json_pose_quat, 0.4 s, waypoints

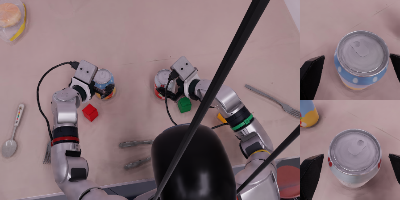R 409 -69 75, 68 52 -52, 60 -80 -1, 84. L 451 131 77, 64 -57 -51, -66 -75 2, 84. Camera -105 94 906, 48 -10 -87, -20 -98 0
{"right": {"position": [0.409, -0.069, 0.075], "rotation": [0.160, -0.827, -0.274, -0.463], "gripper": 0.084}, "left": {"position": [0.451, 0.131, 0.077], "rotation": [0.181, 0.815, -0.300, 0.462], "gripper": 0.084}}

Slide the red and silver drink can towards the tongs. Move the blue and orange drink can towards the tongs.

{"right": {"position": [0.418, -0.060, 0.062], "rotation": [0.162, -0.825, -0.280, -0.464]}, "left": {"position": [0.458, 0.123, 0.061], "rotation": [0.182, 0.814, -0.306, 0.459]}}
